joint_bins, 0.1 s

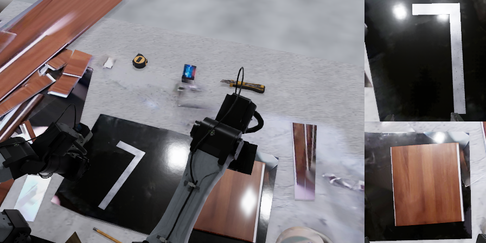R joints -12 77 99 -84 -6 -11, 274 -272 314, 46 0 -89, 0 -100 0, 92. L joints -32 57 47 -49 -10 -16, 228 125 154, 51 -11 -85, -22 -98 -1, 49. Camera -194 -309 1035, 59 18 -79, 29 -96 0

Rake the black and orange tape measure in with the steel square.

128 128 128 128 128 128 255 120 130 122 136 123 122 134
